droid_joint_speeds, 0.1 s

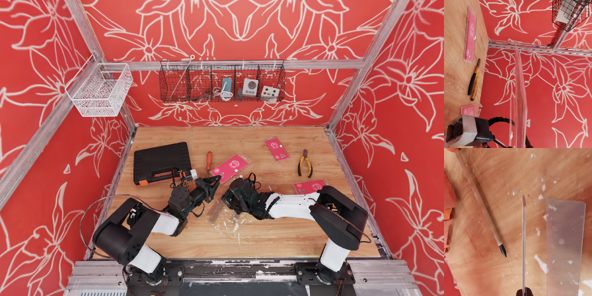R joints 53 102 52 7 0 90, 269 54 52, 45 57 -69, -41 -55 -73, 1. L joints -29 88 16 71 17 -95, 302 77 158, 69 -72 -1, 7 6 100, 9. Camera -133 58 875, 64 0 -77, 0 -100 -1

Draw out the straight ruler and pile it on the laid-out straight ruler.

[0.00, 0.01, 0.00, 0.01, -0.02, -0.02, 1.00, 0.00, 0.00, 0.00, 0.00, 0.00, 0.00, 0.95]
